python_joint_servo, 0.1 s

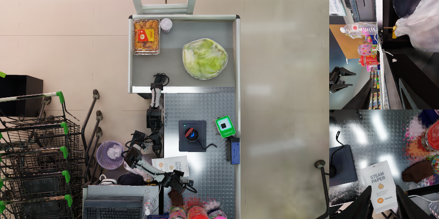R joints -14 93 82 -55 -9 -21, 376 -299 165, 41 6 -91, 14 -99 0, 51. L joints -72 134 44 81 -9 89, 183 -238 3, 45 -88 -16, -6 14 -99, 54. Camera 159 61 1976, -3 2 -100, 94 35 -2
right.servo_j([-0.248, 1.629, 1.424, -0.968, -0.163, -0.359])
right.gripper.move(0.051)
left.servo_j([-1.250, 2.341, 0.774, 1.405, -0.152, 1.555])
left.gripper.move(0.054)

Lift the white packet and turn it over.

right.servo_j([-0.221, 1.611, 1.503, -0.911, -0.293, -0.514])
right.gripper.move(0.050)
left.servo_j([-1.244, 2.428, 0.913, 1.406, -0.137, 1.561])
